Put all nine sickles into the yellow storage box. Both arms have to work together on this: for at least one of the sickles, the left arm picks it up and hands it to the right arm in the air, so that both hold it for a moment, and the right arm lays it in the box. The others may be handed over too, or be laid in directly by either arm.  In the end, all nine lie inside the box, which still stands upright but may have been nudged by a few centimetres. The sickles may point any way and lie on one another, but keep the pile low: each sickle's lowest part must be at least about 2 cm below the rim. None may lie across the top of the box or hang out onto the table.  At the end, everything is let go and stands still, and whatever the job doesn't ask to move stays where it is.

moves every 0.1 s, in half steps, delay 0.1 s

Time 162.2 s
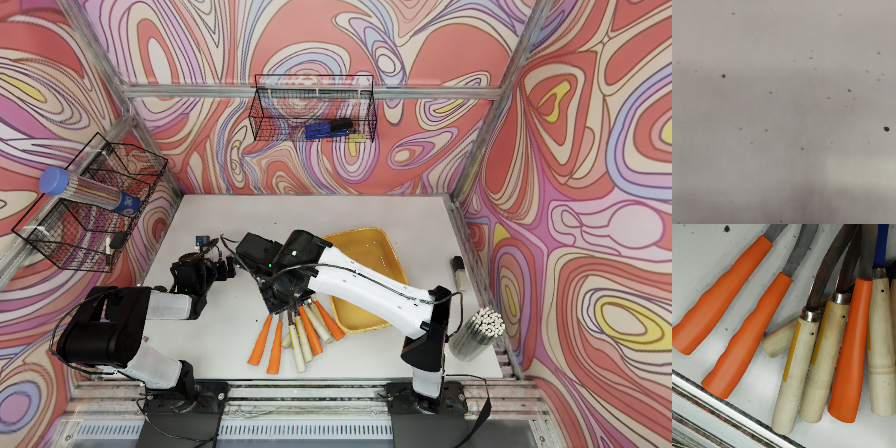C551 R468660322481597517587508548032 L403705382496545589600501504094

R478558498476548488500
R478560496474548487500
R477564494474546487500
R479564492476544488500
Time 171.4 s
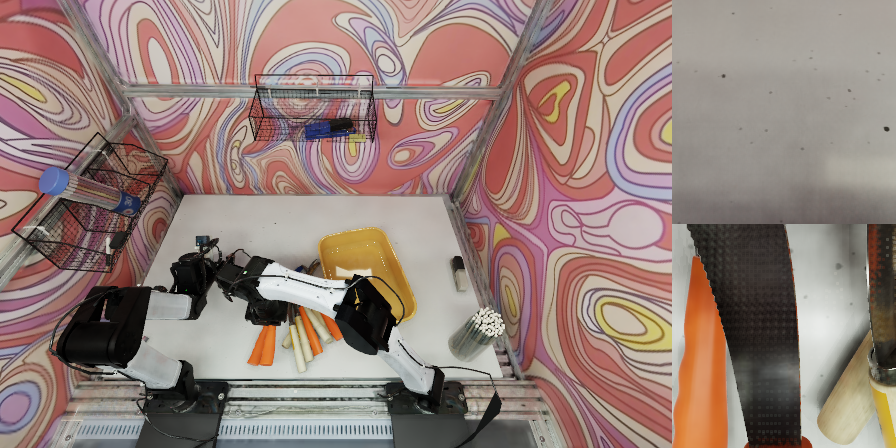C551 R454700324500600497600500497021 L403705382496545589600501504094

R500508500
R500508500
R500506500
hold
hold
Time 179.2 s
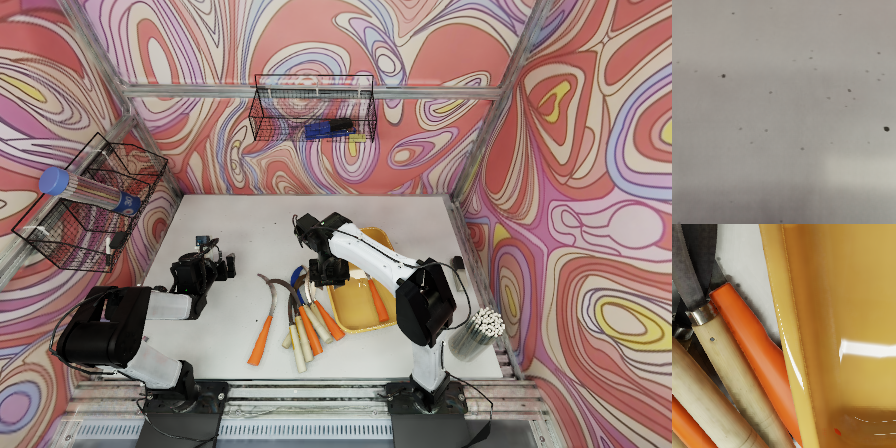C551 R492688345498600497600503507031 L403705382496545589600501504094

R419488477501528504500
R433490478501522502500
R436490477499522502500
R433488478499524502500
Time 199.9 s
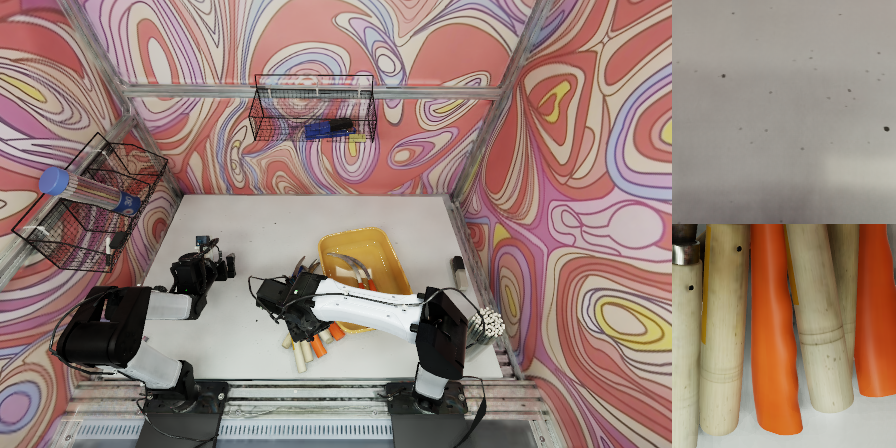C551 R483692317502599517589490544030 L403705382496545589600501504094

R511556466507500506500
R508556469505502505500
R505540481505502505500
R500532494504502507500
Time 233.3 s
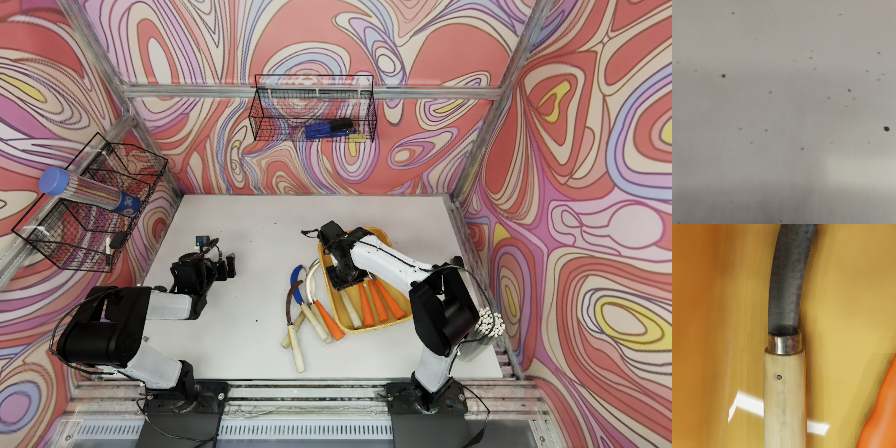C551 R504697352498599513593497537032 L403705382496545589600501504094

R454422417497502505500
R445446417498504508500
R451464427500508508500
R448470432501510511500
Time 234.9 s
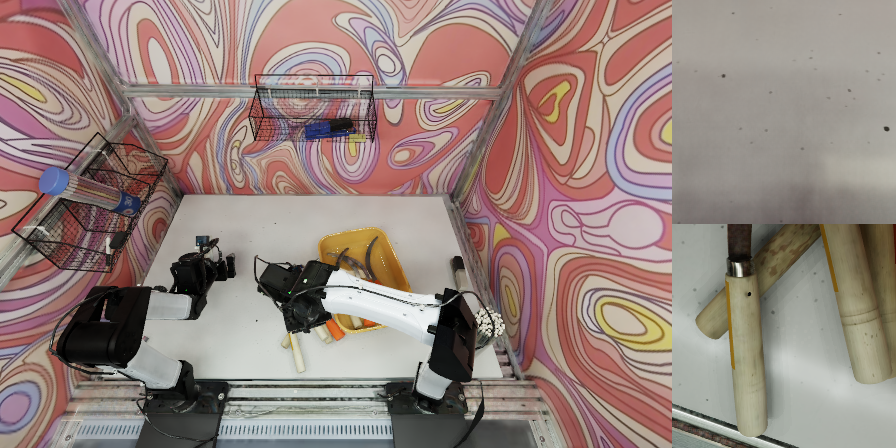C551 R477681317487598512594508533032 L403705382496545589600501504094

R480492490506502502500
R479492492506502502500
R479492492506502502500
R481492495506502502500
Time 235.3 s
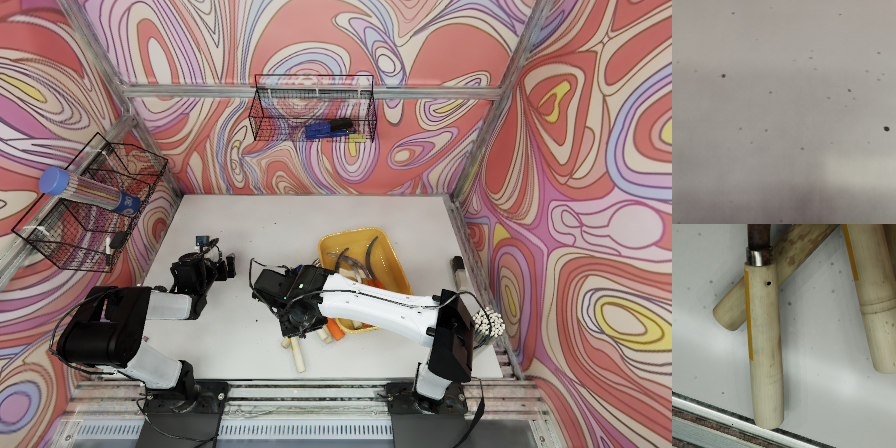C551 R475681315487598512594509532032 L403705382496545589600501504094

R484492498506500502500
R487492501506500502500
R489492503506500500500
R491494504506500500500
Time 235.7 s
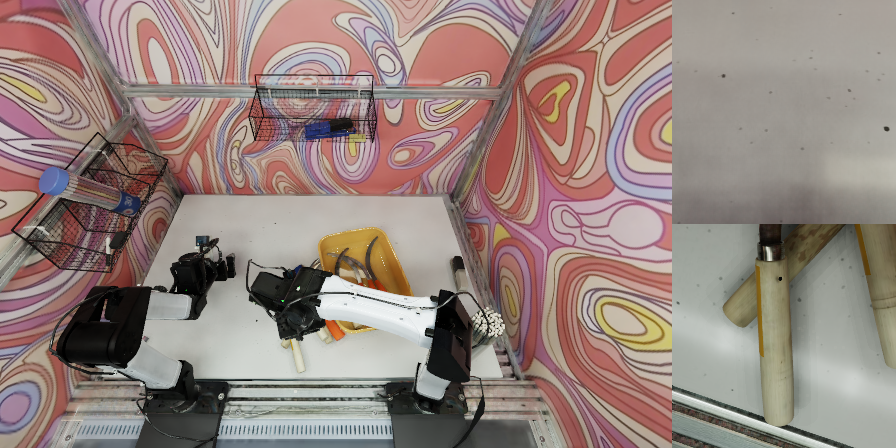C551 R474681314487598512595509531032 L403705382496545589600501504094

R491494504506500500500
R491494504506498500500
R493494504
R495496503
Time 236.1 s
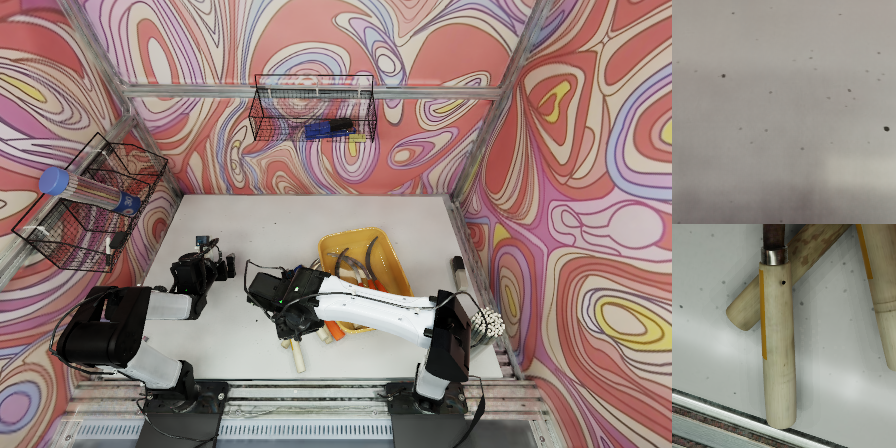C551 R473680314487598514594509532032 L403705382496545589600501504094

hold
hold
hold
hold
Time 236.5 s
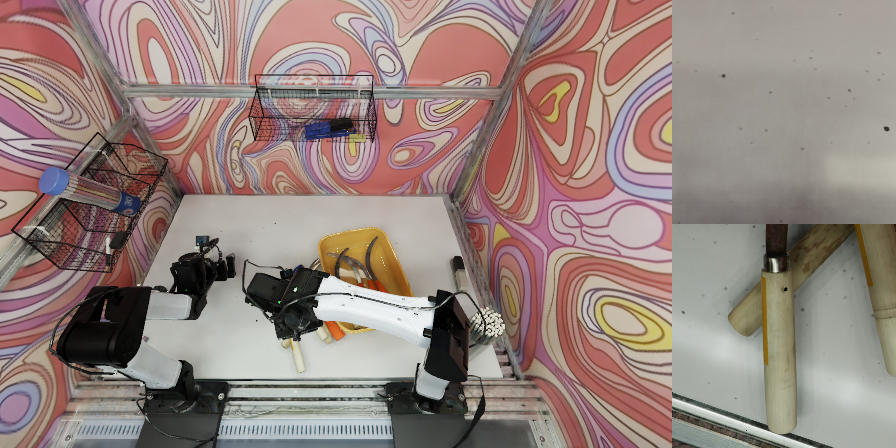C551 R473680314487598515594508532032 L403705382496545589600501504094

R496528501499500502512
R493556504499498504512
R490584506496498507507
R485594509496496509500
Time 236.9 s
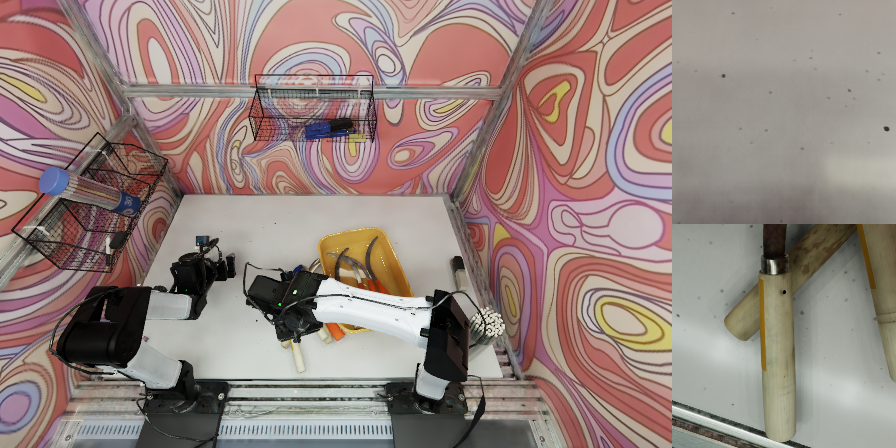C551 R473685314488598515595507532043 L403705382496545589600501504094

R475586510496494515500
R468586512495494517500
R467588514496494515500
R468584512496496515500
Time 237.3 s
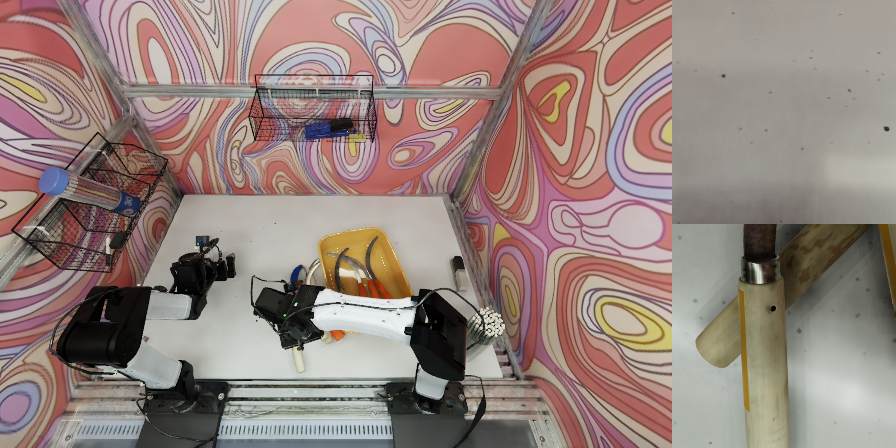C551 R473699315486598513594509533043 L403705382496545589600501504094

R473560509496496514500
R475546510496496514500
R477538510497496512500
R483544508498498508500
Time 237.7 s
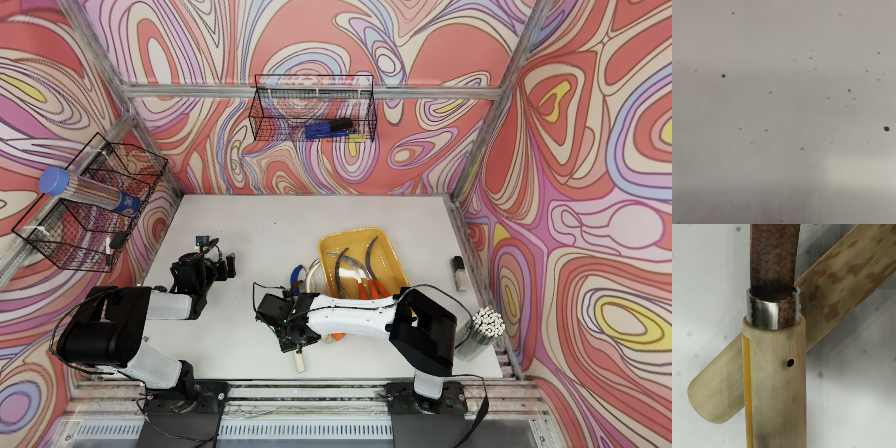C551 R470708316483598513593512534043 L403705382496545589600501504094

R490544506497498505500
R493538504497498505500
R493530502497498505500
R493528502497498505500
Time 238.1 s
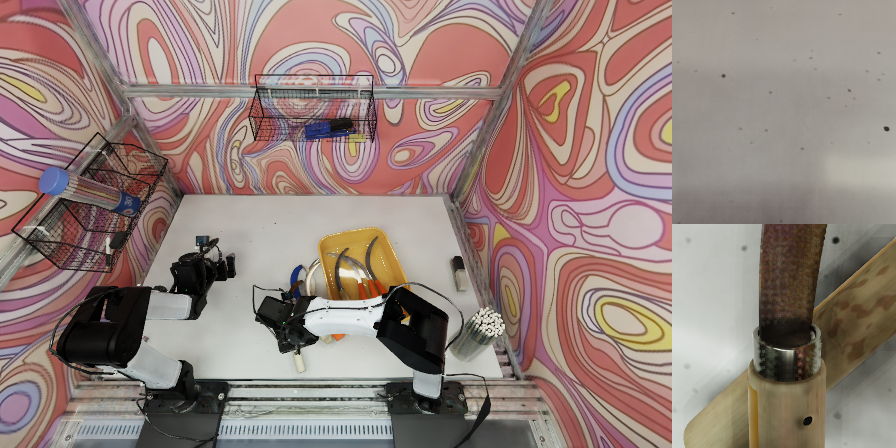C551 R468713317482597513593513534043 L403705382496545589600501504094

R497528503
R499530502
R500528500
R502522501
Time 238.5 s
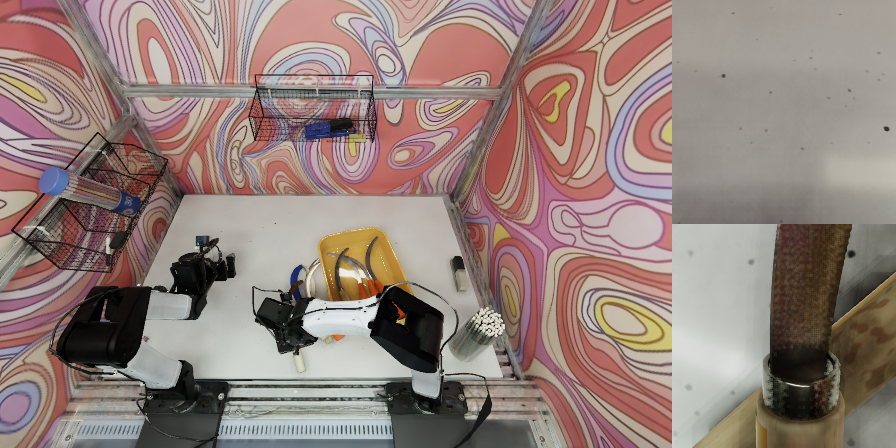C551 R467716317481597513593514534043 L403705382496545589600501504094

R502516501
R504512499
R506512500
R507512498
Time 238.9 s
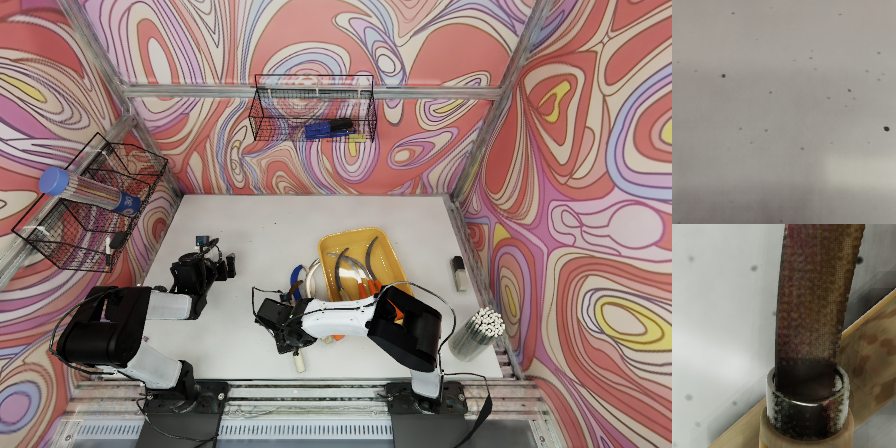C551 R466717317480597514593514534043 L403705382496545589600501504094

R507514498
R504510499
R505508497
R507508498
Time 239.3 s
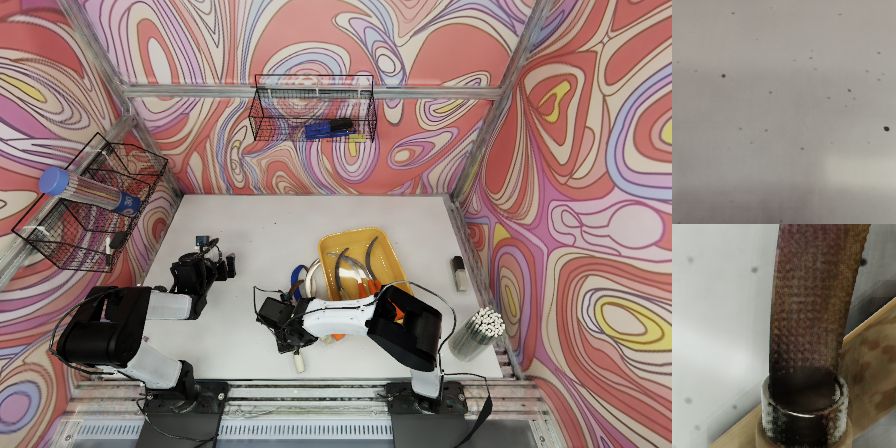C551 R466717318479597512592516535043 L403705382496545589600501504094

R509508498
R509508496
R509506496
R511506497
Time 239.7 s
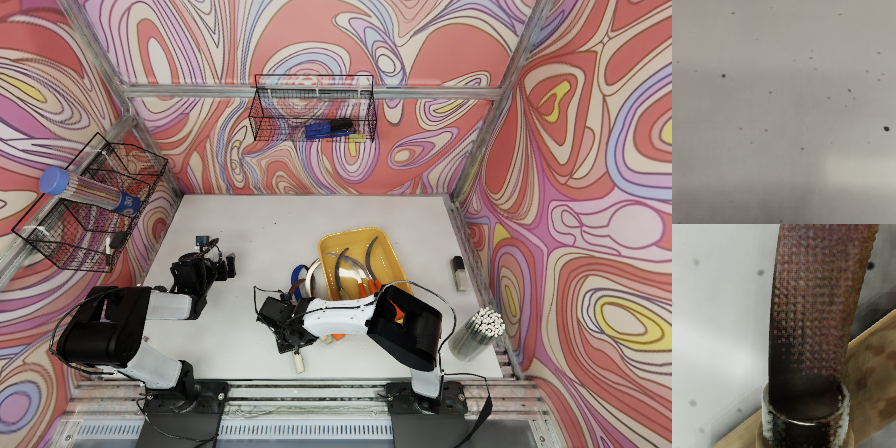C551 R466718318478597512592517535043 L403705382496545589600501504094

R511506497
R511506497499500496460
R511506497499500496460
R517508498500502492476
R521510497501502490480
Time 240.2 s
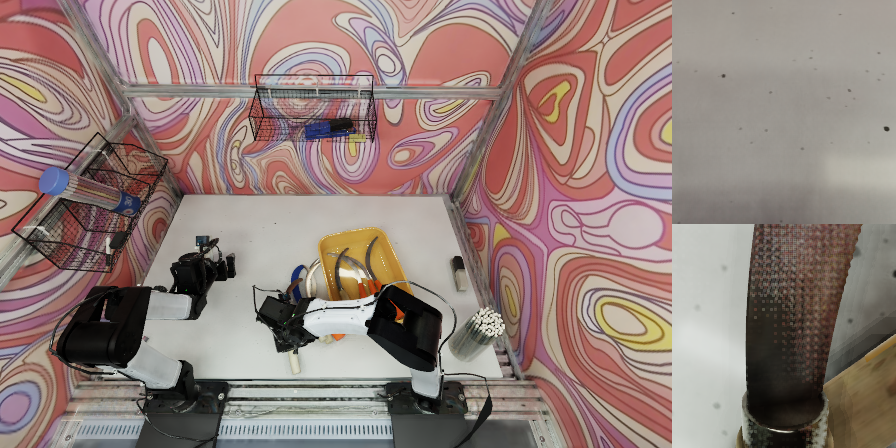C551 R464717317475596511591520535020 L403705382496545589600501504094

R521510499501502490480
R519510499501502490480
R519508499501502490490
R519508499500502492490
R519508499500502492490
R519508499500502492490
R516492500500502492490
R516476500500502492490
R515446500500502492490
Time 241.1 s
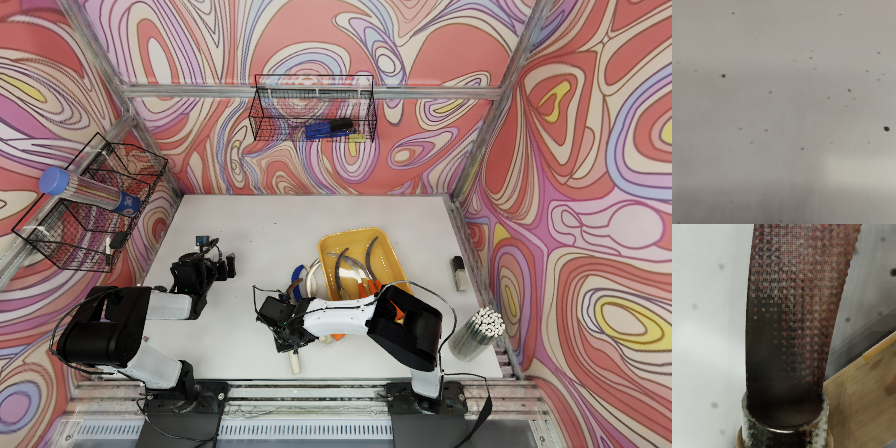C551 R465717317476596511592519535020 L403705382496545589600501504094

R505414503
R481366507504500507490
R468332512506500518490
R470360511507500519490
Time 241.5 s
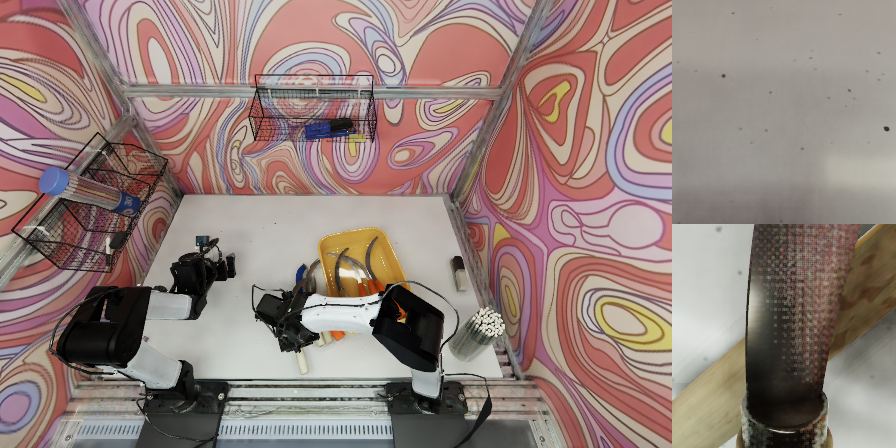C551 R469711316486599509593510535020 L403705382496545589600501504094

R480404507506500516490
R489450501504500509490
R487466503502500509490
R478464505505500514490
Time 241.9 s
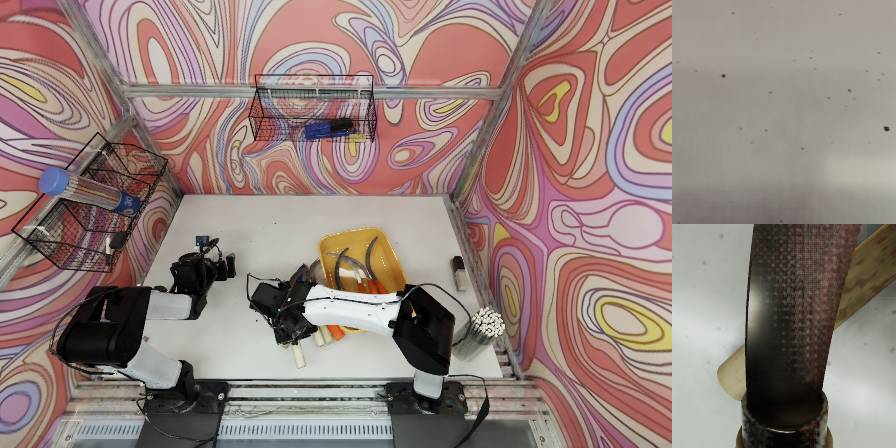C551 R469700317485598510593511534020 L403705382496545589600501504094

R473462507504500516490
R471462507504500516490
R474466505504500516490
R482476504503500511490
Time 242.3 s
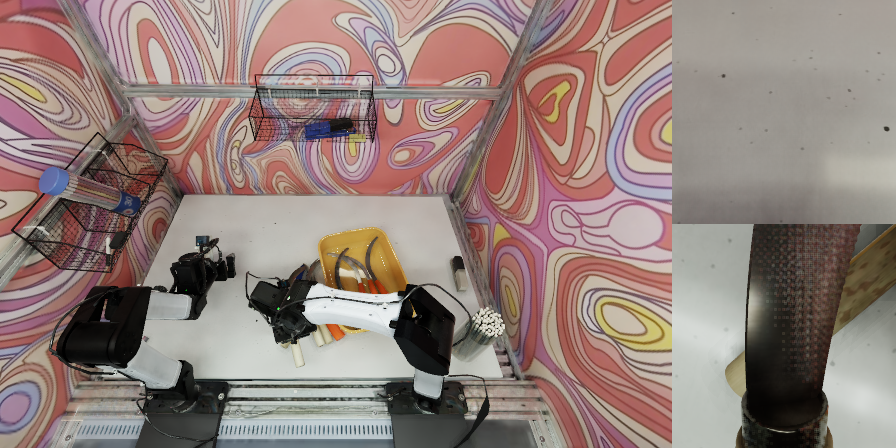C551 R468698317483598511593512535020 L403705382496545589600501504094

R489488501502500507490
R494496500
R494500498
hold
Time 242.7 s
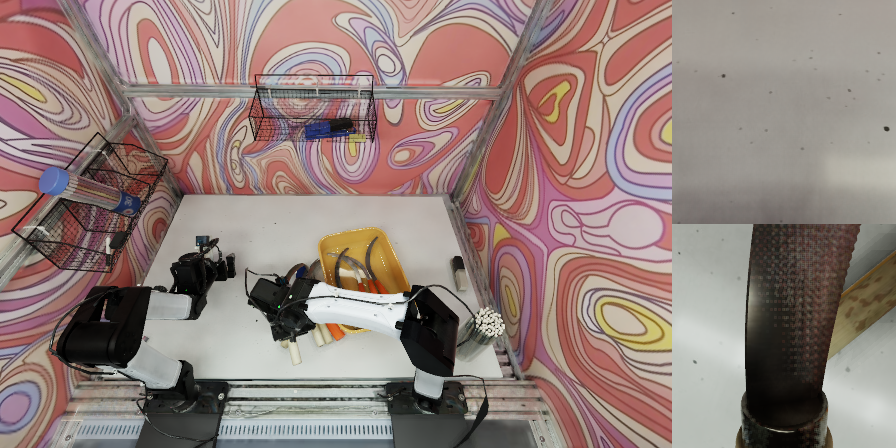C551 R466696318480597512593515535020 L403705382496545589600501504094

hold
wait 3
R521492514499502498490
R542480530498504493490
R563474542497504489490
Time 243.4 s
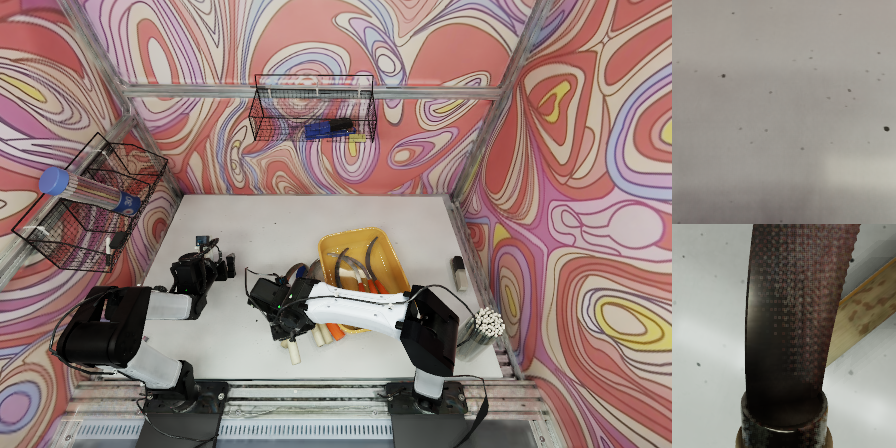C551 R466695319479597512593515534020 L403705382496545589600501504094

R578470548496504484490
R579474538494500482490
R582486532494498478490
R586494533492498475490
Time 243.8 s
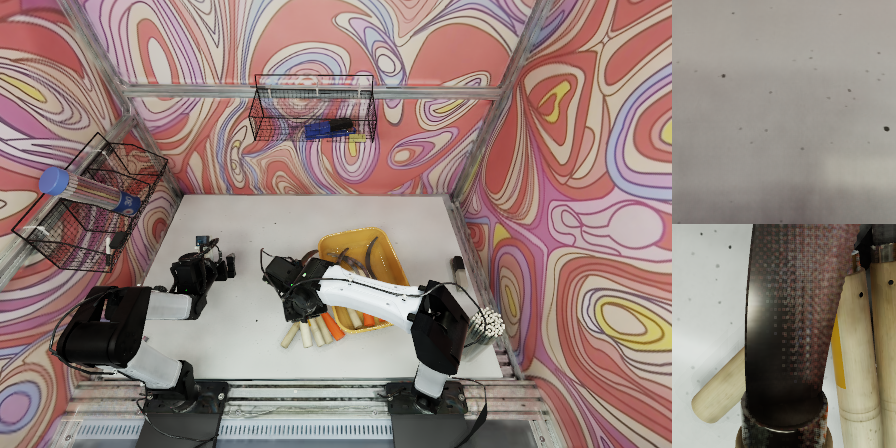C551 R475690328484598513595512528020 L403705382496545589600501504094

R588498534492498475490
R589500538495500474490
R591502539495500472490
R587504538495498472490
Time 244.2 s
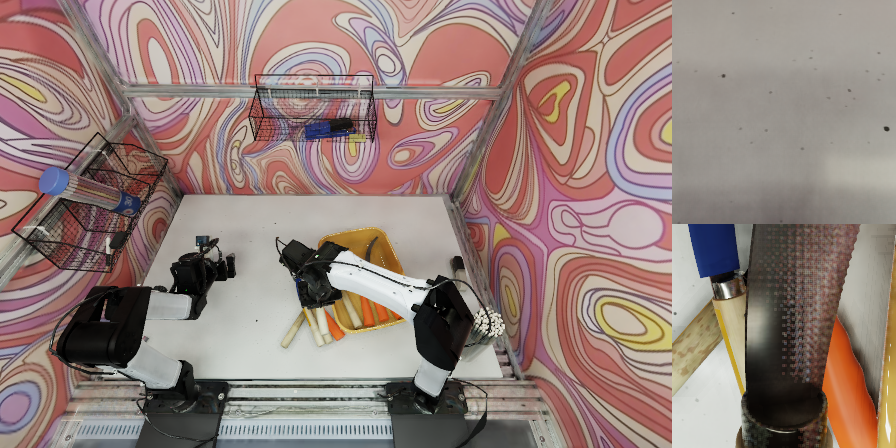C551 R487690335493599511597504525020 L403705382496545589600501504094

R589506540493498473490
R591510541493498471490
R587514538491498473490
R586530535491496473490
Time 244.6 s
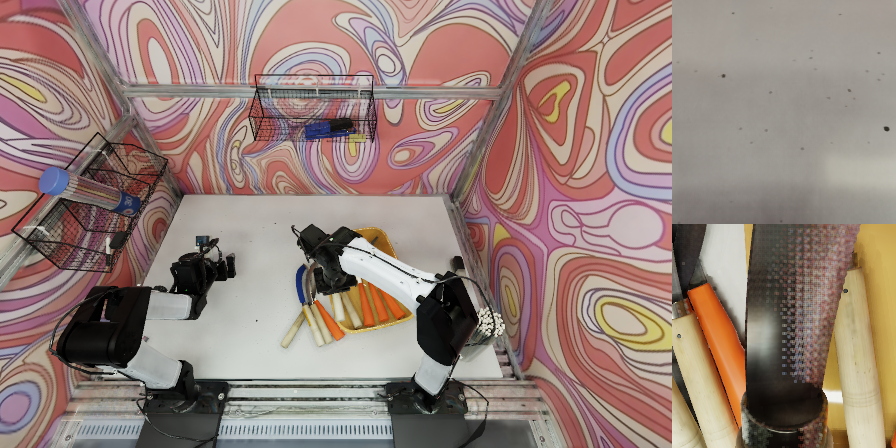C551 R498688344500599512598497521020 L403705382496545589600501504094

R584544535490496475490
R577552531489496479490
R560578516489494480490
R540596504490492485490
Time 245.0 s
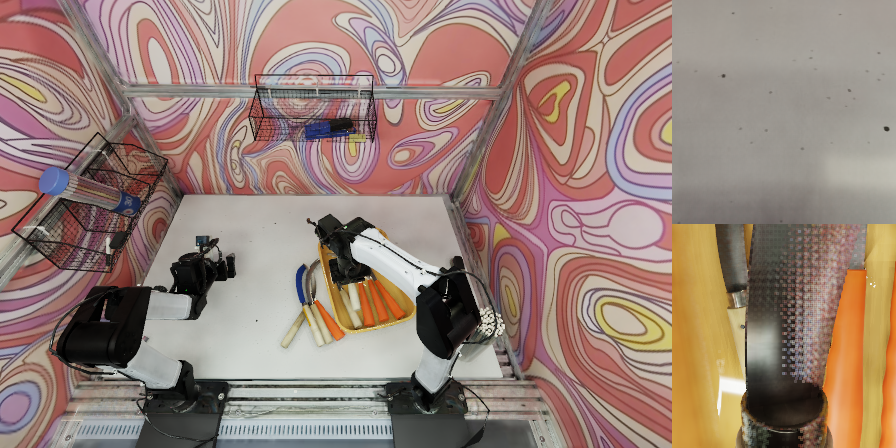C551 R509690351507599512598491518020 L403705382496545589600501504094

R526602496489492487490
R517580498492494492490
R512568501493494494490
R513562499495496495490
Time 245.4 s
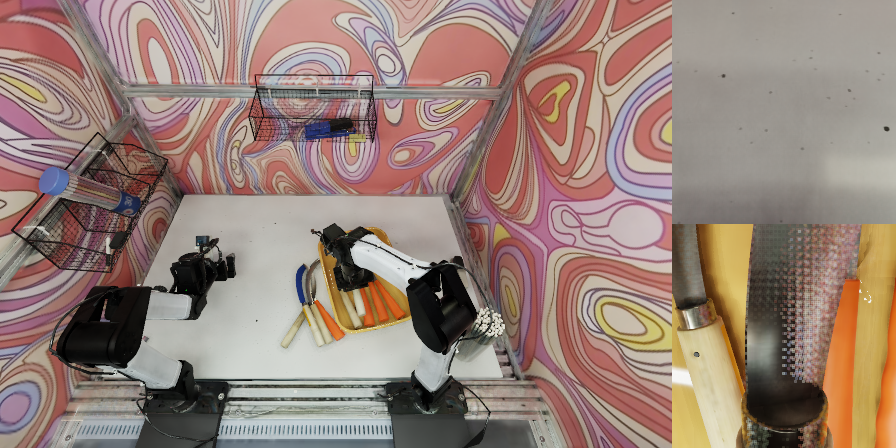C551 R511701351510599510597488520020 L403705382496545589600501504094

R514564493494496492490
R515562490492498492490
R515556490492498492490
R515550490492498492490
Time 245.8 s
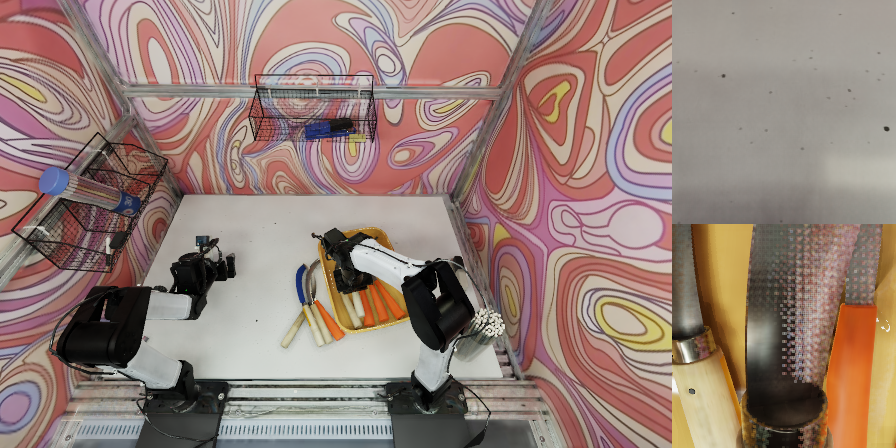C551 R511707352509599511597489521020 L403705382496545589600501504094

R518548488490498491490
R518548486490498491490
R519548484490498491490
R521546483490498491490
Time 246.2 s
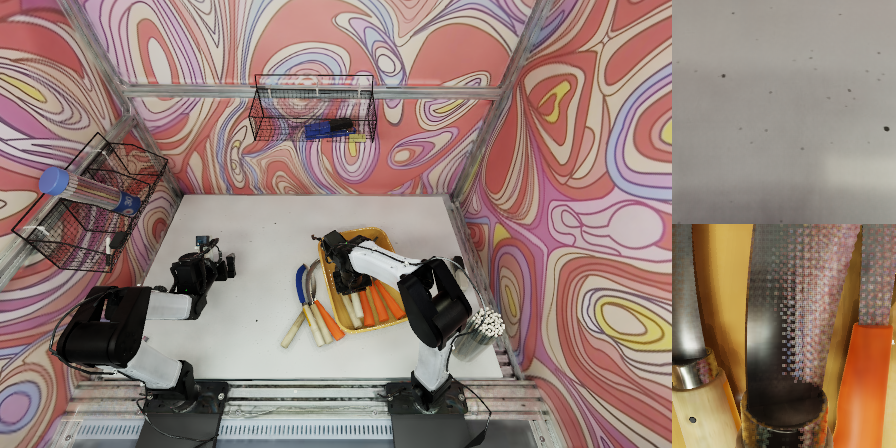C551 R511710353509599512597489521020 L403705382496545589600501504094

R521540483490498491490
R521534483488498491490
R521530483489498489490
R522530481489498489490
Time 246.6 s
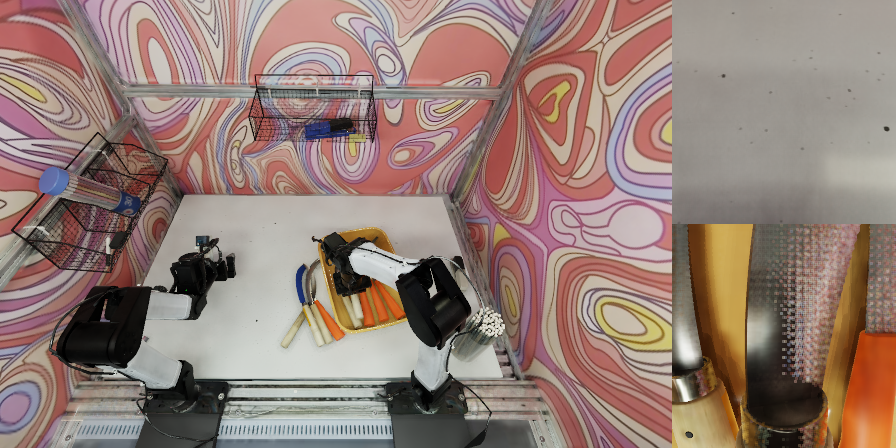C551 R511711353508599512597489521020 L403705382496545589600501504094

R520528480489496489490
R519528482488496491490
R519524482490498491490
R516516486493498494490
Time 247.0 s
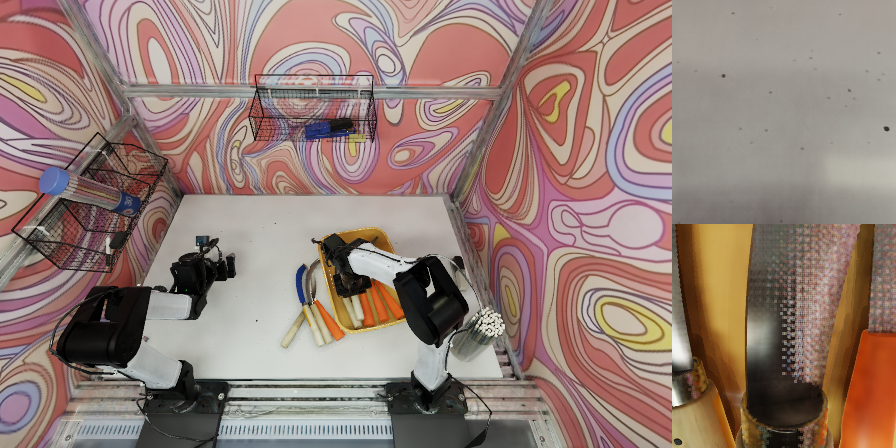C551 R511713352510599510597488522020 L403705382496545589600501504094

R508506492
hold
hold
hold
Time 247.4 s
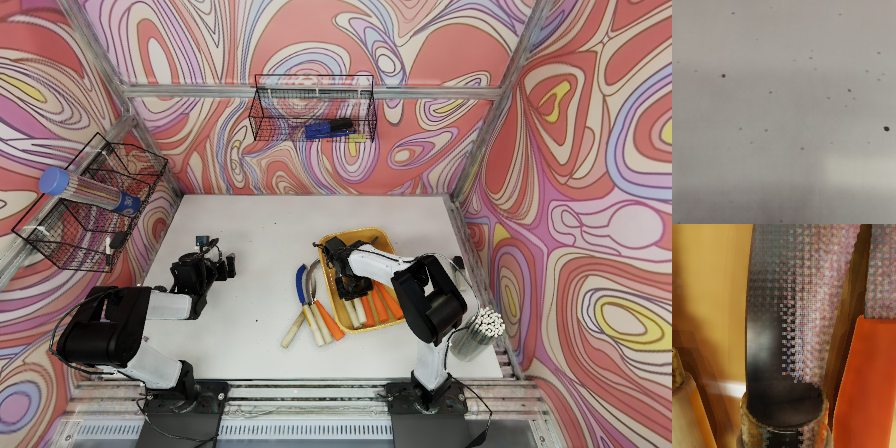C551 R513715351512599508596486523020 L403705382496545589600501504094

R499498502500500500514
R500498500500500500513
R499498502500500500511
hold
hold
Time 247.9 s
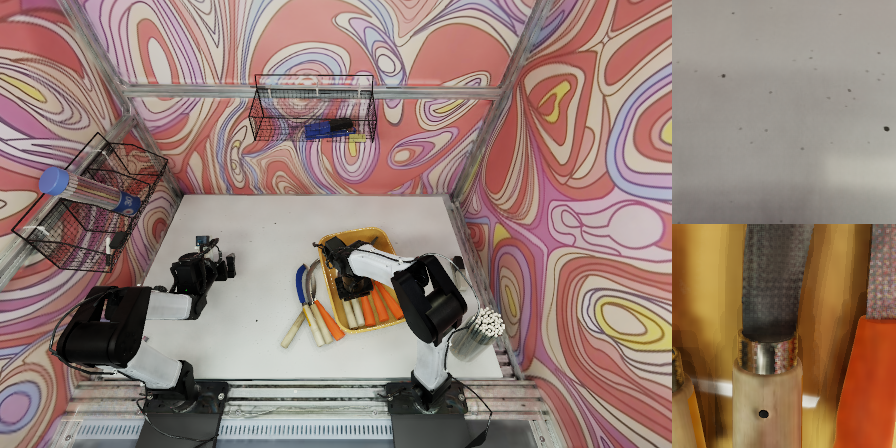C551 R513715351512599508596486523031 L403705382496545589600501504094

hold
R500468500
R500436500
R498392501
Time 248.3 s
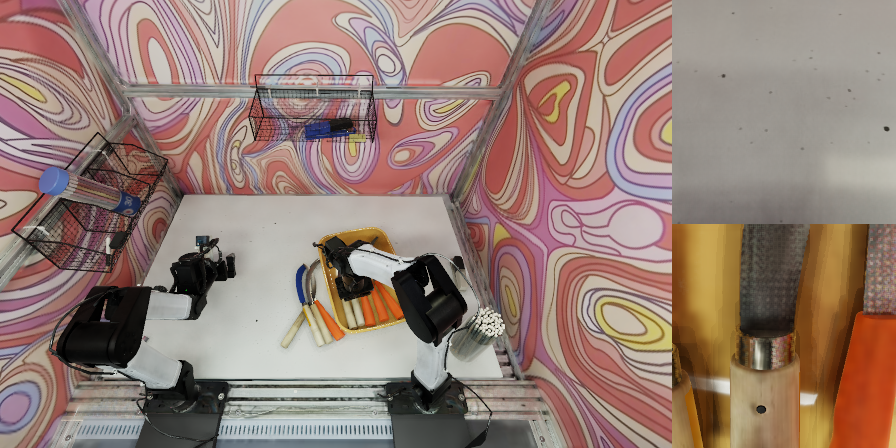C551 R513714351513599507596486523031 L403705382496545589600501504094

R496358499
R480348480504494507500
R466356458502488507500
R450400437498486508500
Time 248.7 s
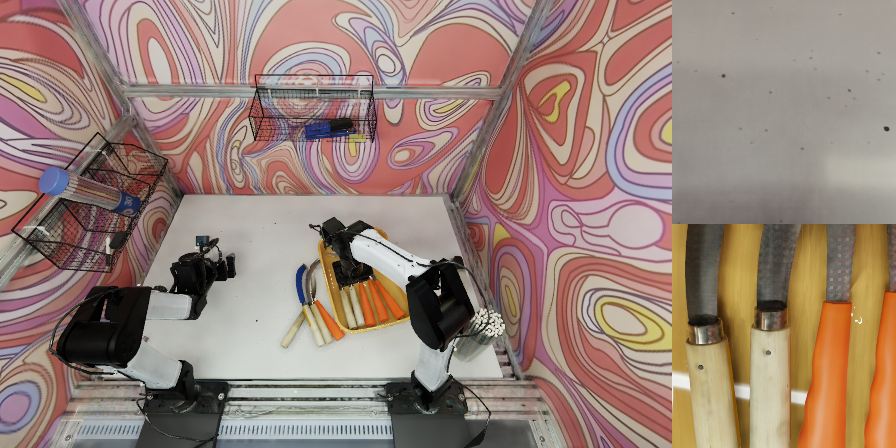C551 R510695354510599511597488523031 L403705382496545589600501504094

R434438429496484507500
R430462428496486509500
R449472449497494510500
R441472456500496515500
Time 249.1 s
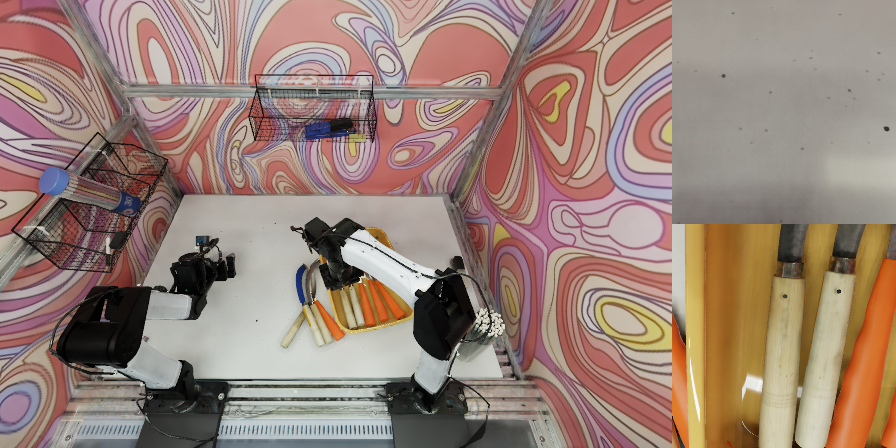C551 R501686345507599512593489534031 L403705382496545589600501504094

R433474455502496517500
R422474450502494517500
R431474457502494517500
R439478465500498515500
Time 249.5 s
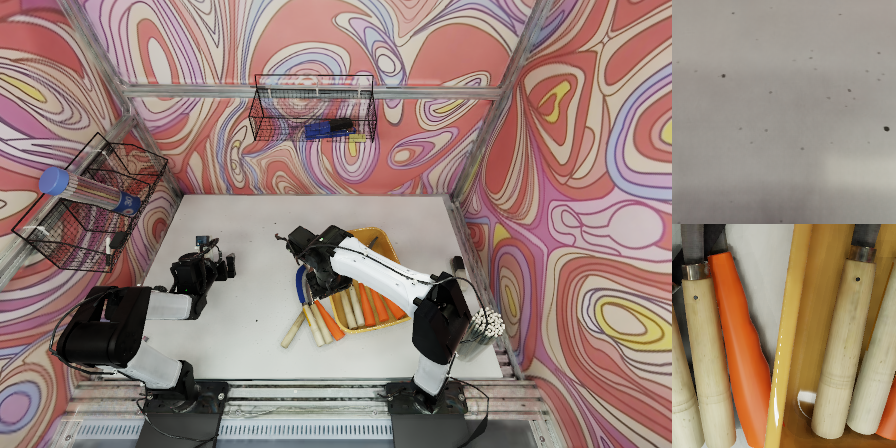C551 R492683339503599513592492539031 L403705382496545589600501504094

R450484470499500512500
R450488470499500510500
R454494469498500508500
R459496475496500507500
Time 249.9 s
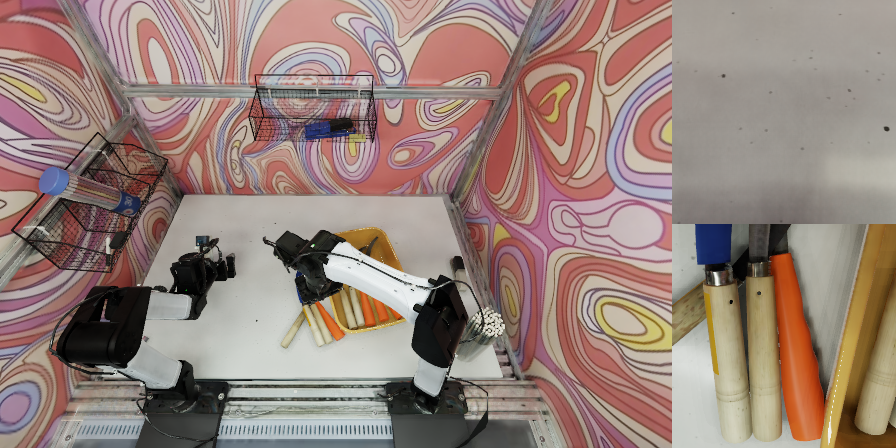C551 R486681335499599515591495541031 L403705382496545589600501504094

R466496481496502507500
R468496481496502507500
R468496479496500507500
R468496479497500505500
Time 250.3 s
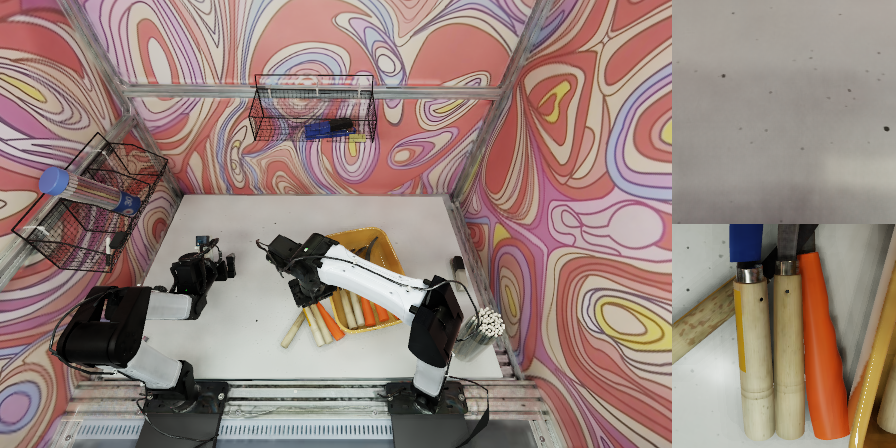C551 R483681333498599515591496542031 L403705382496545589600501504094

R468496479497500505500
R474496483497502505500
R481498485497502505500
R485498488497502505500
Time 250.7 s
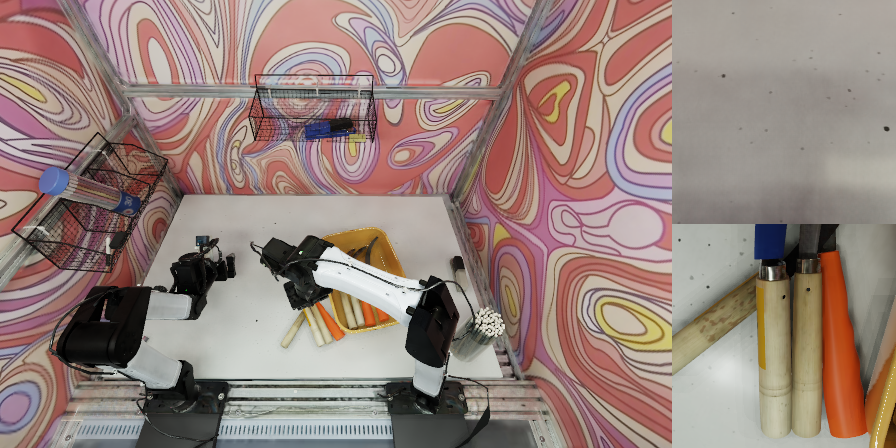C551 R480680332497599515590496543031 L403705382496545589600501504094

R486498490497502505500
R487498488
R487498488
R488498491
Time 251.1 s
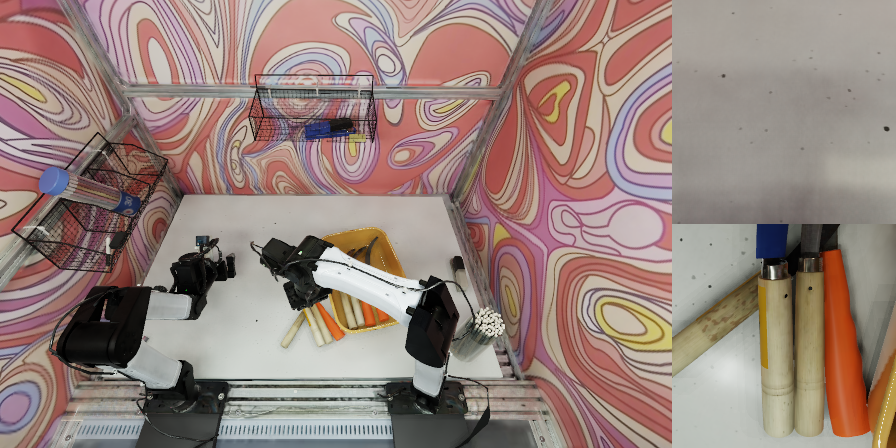C551 R480680331497599515591497542031 L403705382496545589600501504094

R491498494
R494498498
R498500499
hold
